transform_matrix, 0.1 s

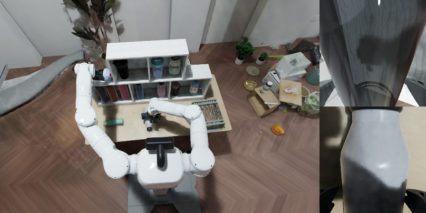R 461 78 37, 7 23 -97, -10 97 22, 78. L 671 479 355, 55 21 -81, -83 5 -55, 78. Camera -185 7 1361, 50 -2 -87, -3 -100 0
right matrix: -0.992 -0.098 0.074 0.461 -0.079 0.970 0.229 0.078 -0.094 0.221 -0.971 0.037; gripper: 0.078
left matrix: 0.076 -0.835 0.545 0.671 -0.976 0.050 0.212 0.479 -0.204 -0.548 -0.811 0.355; gripper: 0.078

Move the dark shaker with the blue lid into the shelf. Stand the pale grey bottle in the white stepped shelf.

right matrix: -0.993 -0.098 0.072 0.461 -0.080 0.970 0.229 0.080 -0.092 0.222 -0.971 0.026; gripper: 0.038
left matrix: 0.080 -0.834 0.546 0.675 -0.976 0.047 0.214 0.483 -0.204 -0.550 -0.810 0.348; gripper: 0.038
